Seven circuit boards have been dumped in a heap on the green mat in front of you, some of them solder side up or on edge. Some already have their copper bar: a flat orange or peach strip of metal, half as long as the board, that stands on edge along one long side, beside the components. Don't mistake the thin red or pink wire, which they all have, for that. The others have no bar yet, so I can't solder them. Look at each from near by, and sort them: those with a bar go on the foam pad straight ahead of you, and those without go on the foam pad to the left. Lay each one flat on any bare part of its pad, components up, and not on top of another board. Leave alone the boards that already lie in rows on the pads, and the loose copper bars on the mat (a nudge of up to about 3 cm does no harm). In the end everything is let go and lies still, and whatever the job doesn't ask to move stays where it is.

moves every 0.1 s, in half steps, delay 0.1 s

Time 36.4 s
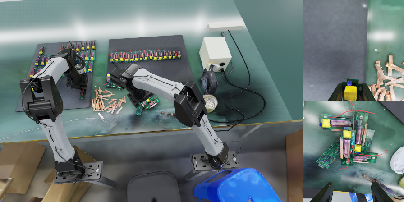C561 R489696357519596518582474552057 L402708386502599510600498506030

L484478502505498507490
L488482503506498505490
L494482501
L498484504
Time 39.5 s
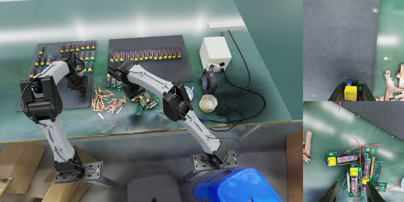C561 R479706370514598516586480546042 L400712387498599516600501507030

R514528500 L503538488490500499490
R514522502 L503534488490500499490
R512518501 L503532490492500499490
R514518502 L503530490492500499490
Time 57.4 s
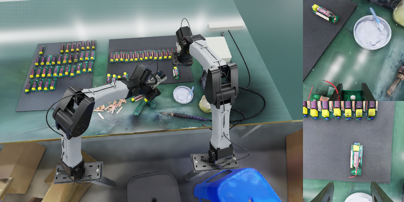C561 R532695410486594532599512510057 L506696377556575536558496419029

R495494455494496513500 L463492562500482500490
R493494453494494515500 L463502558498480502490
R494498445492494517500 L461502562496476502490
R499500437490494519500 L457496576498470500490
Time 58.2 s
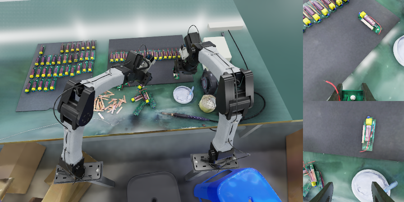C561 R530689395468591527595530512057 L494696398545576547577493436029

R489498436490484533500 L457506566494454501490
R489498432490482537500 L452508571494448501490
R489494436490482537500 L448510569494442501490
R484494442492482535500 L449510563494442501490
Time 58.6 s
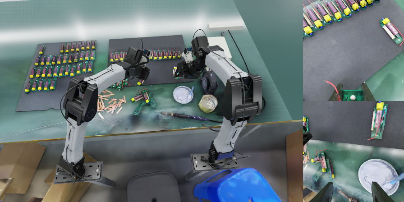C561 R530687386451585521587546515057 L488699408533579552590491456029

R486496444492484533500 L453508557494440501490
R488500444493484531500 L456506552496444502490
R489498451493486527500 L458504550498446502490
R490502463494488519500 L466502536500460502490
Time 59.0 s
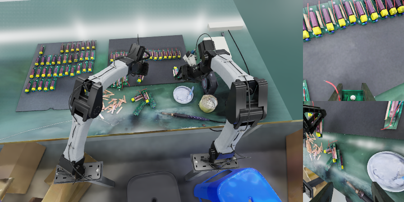C561 R529684380439577516579559518057 L484701415518582555598491481029

R490502463494490515500 L468500533502464500490
R492504463494492513500 L469502529500468502490
R496506465495494511500 L471500525500472502490
R497506470495494510500 L471502525500476502490
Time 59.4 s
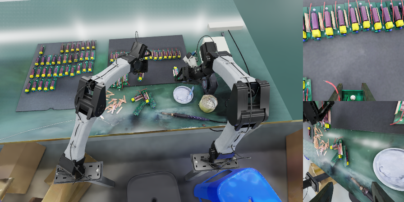C561 R528683377434574514575563519057 L482702419512582556599491493029

R497510470495494508500 L471502523502478502490
R497510470495494508500 L471502523502480502490
R497510472495496506500 L471504523500484504490
R498510478495496506500 L471504523500486504490
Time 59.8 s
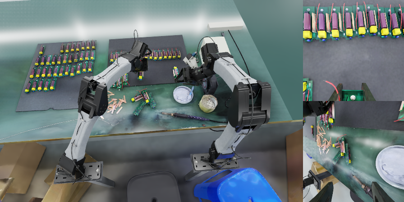C561 R527682375432573513573565520057 L480702421507583556600491502029

R500512480496496504500 L474502519502488504490
R500514482496496504500 L476500513502490504490
R500514482496498504500 L481498510502492504490
R500514482496498504500 L483498508502494502490
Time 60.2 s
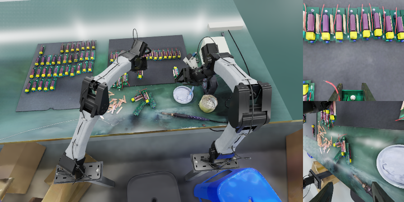C561 R527682374432572512573565520057 L479703423506583556599491504029

R499510488 L483500506502494504490
R499502494 L481502506502494504490
L485502506
L487502505
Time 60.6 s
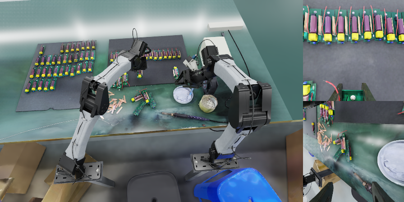C561 R527683372431572510572567519057 L477702423504582557599492506029

L494502501
hold
hold
hold
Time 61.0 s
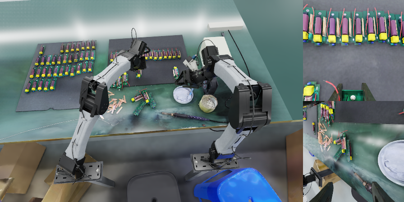C561 R527683372431571511572567520057 L476702424502582557599492507029

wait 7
L500520498
L500538498498502500490
L499552492
L497554492494502501490
R485506494 L497552492494500501490
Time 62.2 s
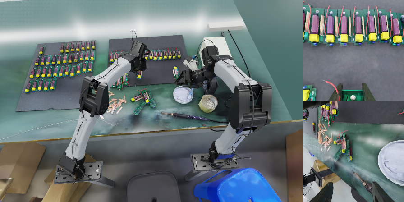C561 R527683372431571511572567520057 L477707425503581558599492507029

R467512488498502498500 L497550492494500501490
R454516481494506495500 L499540492
R442518476491506493500 L499532494
R444520476487512489500 L499526494498502500490
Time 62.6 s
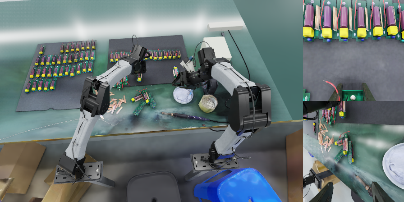C561 R522685371430571512572567521057 L476711424502582557599492507029

R448524478488516485500 L501524494
R450526480486522480500 L499520492
R452526481484526478500 L499510494
R454526483483530476500 L500508496498502500514
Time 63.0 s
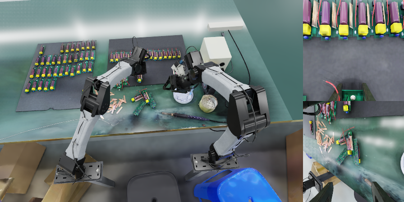C561 R511688366436576511577563515057 L476713424503582557599492507029

R455526485483534474500 L501510494498502500515
R457526489483536470500 L499486492498502500510
R454526495483540468500 L499462488
R452524501484542464500 L496434483
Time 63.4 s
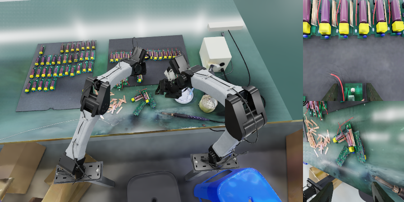C561 R502691361447584511584554500057 L476715423502583556600493507042

R451528505484546462500 L496406483
R455526507486546462500 L485392468505502492507
R459524510488544464500 L475384457507504489507
R468518513493538471500 L476394461509504489500
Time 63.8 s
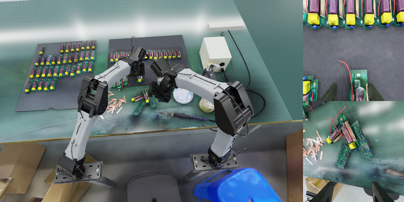C561 R495694358462592508591539483057 L473711418501585552600495507047

R468518513495532475500 L468408458507504487505
R469518509497530475500 L462428447503506488505
R465520506495528475500 L455436437501508488500
R473518507498522482500 L470438459503508488500
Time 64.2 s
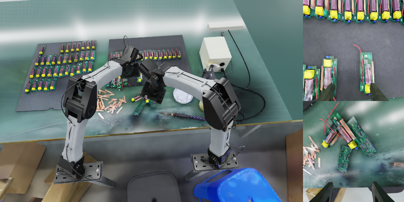C561 R490696357476597507591525468057 L466702408505585552599490507053

R475516509500520482500 L471436457504510486505
R475516507498520480500 L469438448504512484505
R467518504498520480500 L459442435500512484500
R466522502496520479500 L459434437500514478500
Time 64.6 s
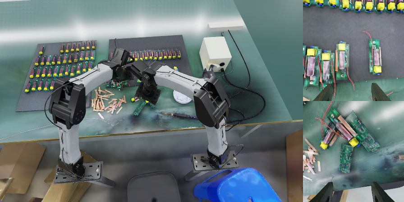C561 R486697356483598505590517460057 L459699399510587549599485506058

R468522502496520479500 L461434435501516474500
R471520505500518482500 L476444447501516476500
R473520503500516482500 L480448447499520474500
R474520501500516482500 L478452441493524469500
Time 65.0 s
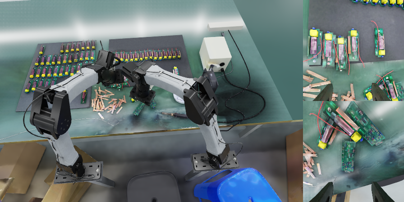C561 R482698355491600501587508452057 L452693390520586546597475504058

R472522503500516484500 L473454435490526465500
R472524501502514484500 L479450439492526459500
R476522501504510486500 L490450445494528459500
R478522502503508488500 L496452447496528459500
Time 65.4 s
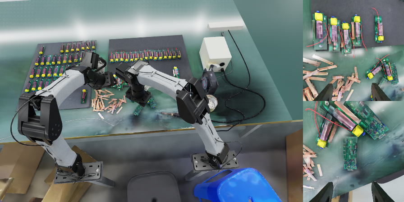C561 R478699354495600499585504447057 L445691382534586537593462502058

R485520504503506488500 L499454452498528464500
R491518507505504490500 L501454456500526466500
R495518508505502490500 L507458471505522474500
R495518506505500490500 L509456477509518477500
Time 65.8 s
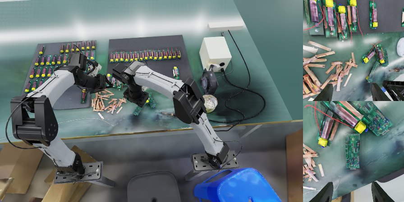C561 R477700353496600499584502445057 L442689374551582526585447498058

R495518506505500490500 L507458475506516479500
R495518506505500490500 L502460478506514483500
R500516502503500492500 L502462482508512485500
R502508502 L502460484510512485500
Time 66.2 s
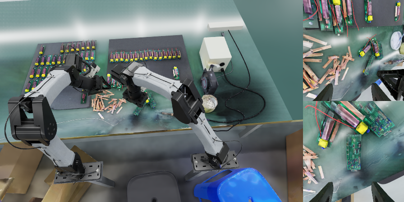C561 R476702354499600500584500446057 L441688371558579522581442497058

L502460484510510485500
L500462484509510487500
L500462484511508489500
L502462486511508491500
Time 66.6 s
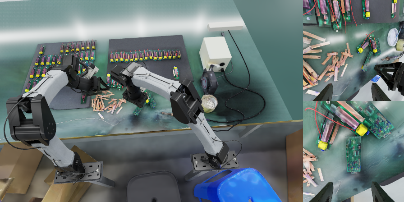C561 R476702354500600501584500445057 L440687369561577520579438496058

L505464489511506493500
L507468491511506493500
L507470493511506493500
L507470493509506493500
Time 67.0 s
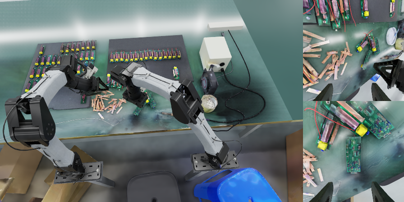C561 R476702354500600501584500445057 L440686369562576520578438495058

L507470493509504493500
L504474496509504495500
L504484496504502496500
L502496498
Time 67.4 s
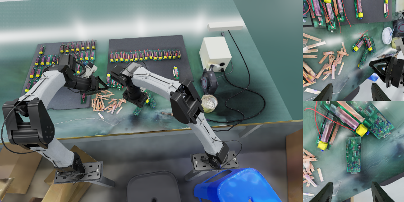C561 R476702354500600501584500445057 L441682368564574522577436490058

hold
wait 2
R498518498
R499534494
R503548490
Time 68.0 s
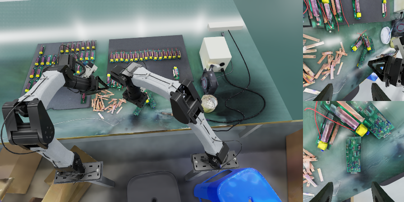C561 R476702355500600501584501445057 L441682368564573522576436490058

R510556483498500496500
R510550485
R511544487
R509534491
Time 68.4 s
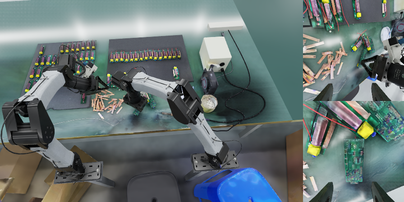C561 R476710353500600501584501446057 L441682368564573522576436490058

R509532493
R509532493
R511532493
R511532493
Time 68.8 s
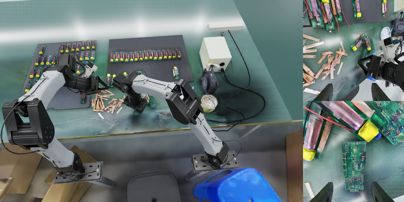C561 R476714353499600502584502446057 L441682368564573522576436490058

R511532493
R511526493
R511522493
R511516493
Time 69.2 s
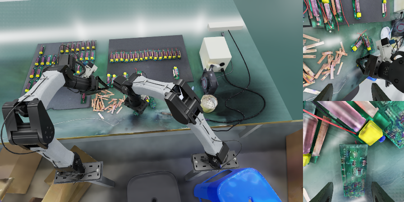C561 R476717353499600502584501446057 L441682368564573522576436490058

R511514495
R511514495498502498480
R511514495498502498480
R509510495500502498490
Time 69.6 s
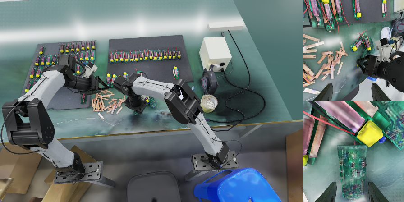C561 R476718353500600501584501445043 L441682368564573522576436490058

R504504498
hold
R500496502
R500496502500500500480
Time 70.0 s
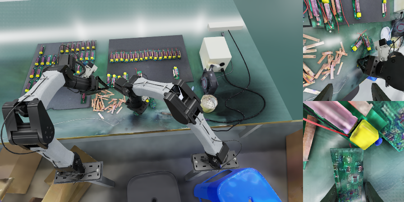C561 R477719352501600501583500445038 L441682368564573522576436490058

R500494502500500500480
R498494502502500500488
R496494504502500502489
R498496502502500500489
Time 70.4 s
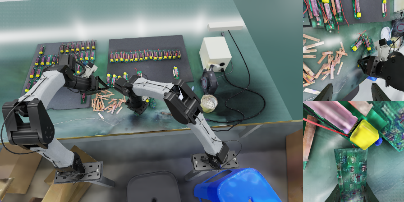C561 R477719352501600501583500445030 L441682368564573522576436490058

R500474502 L510502499500500498505
R498450502 L523502496500498496505
R493438505504500504490 L533502496501496488505
R483432512507498511490 L539498492500494482500
R483436510510496523490 L547488489501492472505
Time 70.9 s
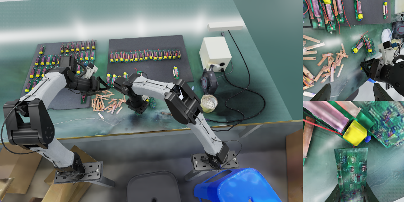C561 R479717351504600499583496445030 L442685369565572524575435492064

R481432512514492536490 L552478488502490464500
R487434507515488546490 L552476484501486456505
R496442498511484547490 L555476480498486449500
R501454494507482547490 L555476476494486447500
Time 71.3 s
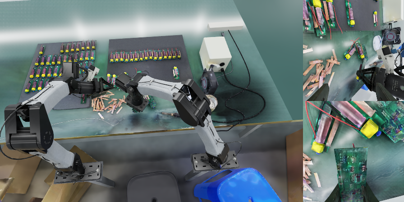C561 R475710353486599509584517448030 L447685370572560534566425493070

R501458494507480547490 L555478474490486445500
R499458492507478547490 L553478472486488444500
R495456491507476547490 L552484469482488444500
R493454491509476549490 L552488469480488443500
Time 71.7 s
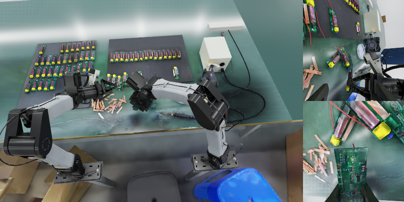C561 R474704355458590515579544456030 L454682371582534546543410491070

R493456491509476549490 L550494469476488443500
R493456487509476549490 L543510473470490446500
R493456489509476549490 L539526478463490452500
R493456489509474549490 L532526487466490460500
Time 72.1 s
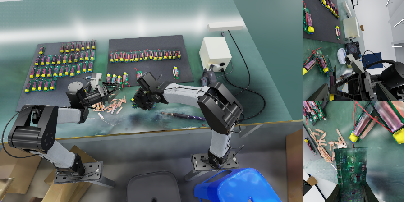C561 R472700356438576518568564465030 L461678368586512550520403488070

R493456487511474549490 L529520493471488467500
R494456485511474549490 L522514498476490477500
R494456483511474549490 L520512500482492484500
R494456483511472549490 L514506502489494491500
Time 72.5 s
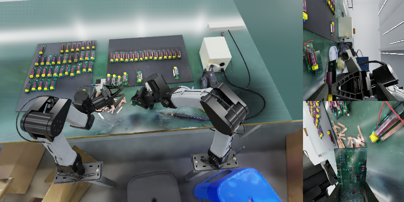C561 R470695358419555519551583476030 L465680366585503552505400498070

R496460483509472547490 L508506499492496495500
R496472483505474545490 L504506498494496497500
R498490482502474540490 L504504496
R502510478493478523490 L506504497
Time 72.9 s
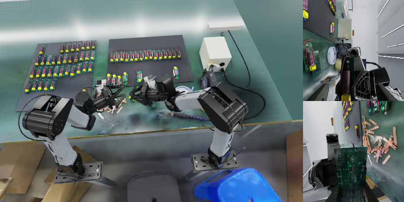C561 R467683359404522516522597494030 L465680367584503554502400502070

R502510480492480519490 L506502497
R500498486497480526490 L504502496
R501498490499482526490
R505510490494482517490
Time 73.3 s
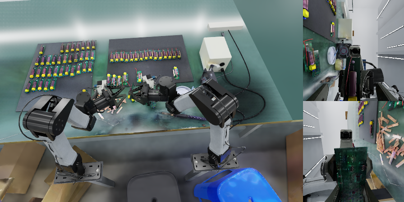C561 R466680359401506510506600499030 L466680367584503554502400502070

R503508490493484511490
R503502492495486510490
R503500494497490506490
R502502496498492502490
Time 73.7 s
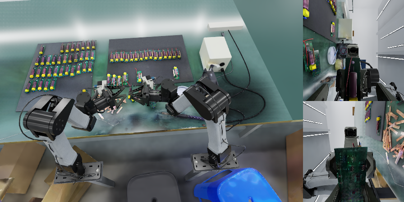C561 R466681358400500506500600497030 L466681367584503554502400502071

R502502498500494502490
R502502500502494502490
R502502500502494500490
hold
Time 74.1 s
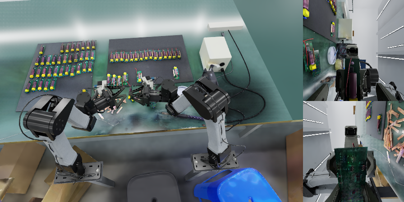C561 R466681357400499505499600496030 L466681366584503554502400502071

R500496500
R498494502
R498496502
R500498504
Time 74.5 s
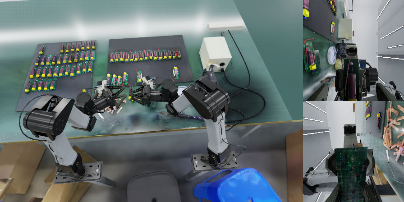C561 R466681357400499503499600496030 L466681366584503554502400502071

hold
hold
hold
hold
